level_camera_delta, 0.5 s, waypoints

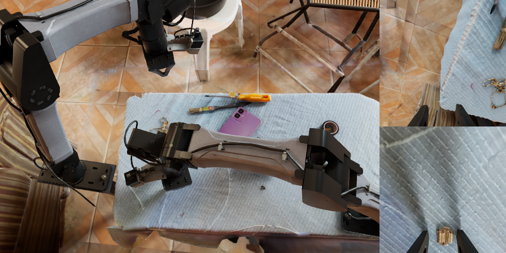R -106 704 136, -21 97 -7, -29 1 96, 34. L -122 609 412, 0 100 0, 27 0 -96, 33. Camera 718, -7 93 36, 100 8 0

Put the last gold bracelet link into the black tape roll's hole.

R504491500500500499474 L500500500500500500501
